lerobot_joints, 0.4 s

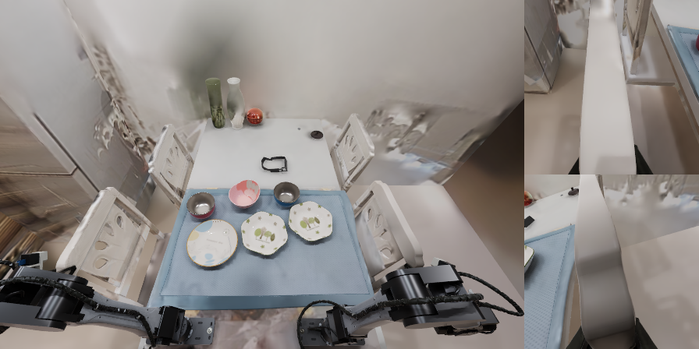R joints -89 102 50 -28 -70 -64, 166 -521 105, 94 -3 -34, -13 -96 -25, 32. L joints 90 124 94 -73 60 93, 146 603 130, 86 -11 -50, -3 -98 18, 29. Camera -118 -12 870, 68 0 -73, 0 -100 1
{"right_j1.pos": -88.6, "right_j2.pos": 101.7, "right_j3.pos": 49.8, "right_j4.pos": -28.0, "right_j5.pos": -69.9, "right_j6.pos": -63.9, "right_grip.pos": 34, "left_j1.pos": 89.8, "left_j2.pos": 123.7, "left_j3.pos": 93.9, "left_j4.pos": -73.4, "left_j5.pos": 59.5, "left_j6.pos": 93.3, "left_grip.pos": 31}

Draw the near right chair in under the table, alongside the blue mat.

{"right_j1.pos": -88.4, "right_j2.pos": 102.3, "right_j3.pos": 50.3, "right_j4.pos": -26.9, "right_j5.pos": -70.0, "right_j6.pos": -63.3, "right_grip.pos": 0, "left_j1.pos": 89.7, "left_j2.pos": 123.7, "left_j3.pos": 93.8, "left_j4.pos": -72.9, "left_j5.pos": 59.3, "left_j6.pos": 92.9, "left_grip.pos": 0}
